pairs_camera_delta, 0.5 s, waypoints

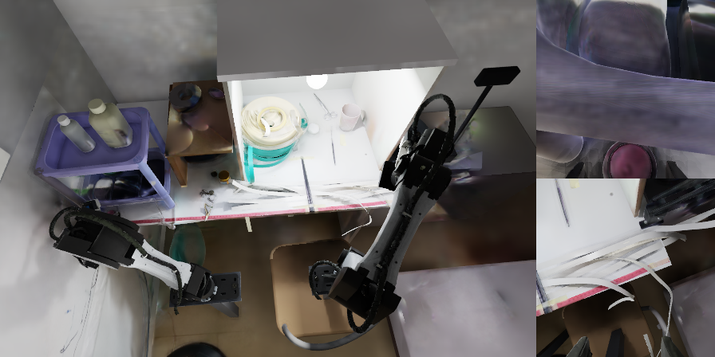R 328 2 777, 15 2 99, 96 23 -15, 48. L -531 129 994, -21 -47 86, 97 -24 11, 53. Camera 938, -2 -49 -87

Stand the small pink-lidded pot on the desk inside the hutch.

R: position x=+0 y=+0 z=+0 rotation rx=+0.3 ry=+0.4 rz=-0.2 grip=+1 | L: position x=+2 y=-1 z=-2 rotation rx=+0.5 ry=-0.1 rz=+0.2 grip=-40
